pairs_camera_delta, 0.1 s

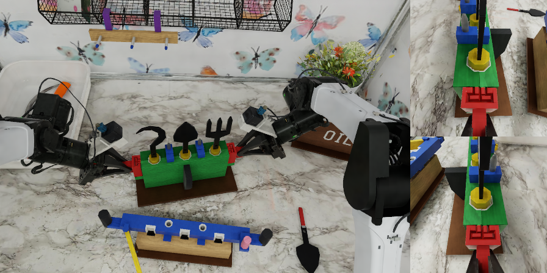R 87 32 739, -84 45 31, -19 -78 60, 11. L -182 68 695, 79 27 56, 15 78 -60, 12. Camera 698, 6 -59 -80

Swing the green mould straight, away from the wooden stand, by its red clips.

R: position x=+0 y=+0 z=+0 grip=+18 | L: position x=+1 y=-1 z=+0 rotation rx=+0.9 ry=-1.2 rz=-0.7 grip=+18
